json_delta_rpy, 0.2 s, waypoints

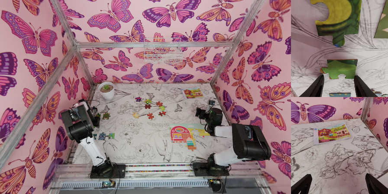R 379 -357 94, 90 -13 -42, -16 -99 -3, 92. L 292 456 14, -5 -2 -100, 0 -100 2, 53. Camera -137 90 879, 63 -1 -77, -2 -100 0

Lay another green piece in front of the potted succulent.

{"right": {"position": {"x": 0.0, "y": 0.1, "z": 0.0}, "rotation": {"roll": 0.0, "pitch": -0.1, "yaw": 0.0}}, "left": {"position": {"x": 2.9, "y": 1.7, "z": 9.1}, "rotation": {"roll": 0.7, "pitch": -1.3, "yaw": -0.1}}}
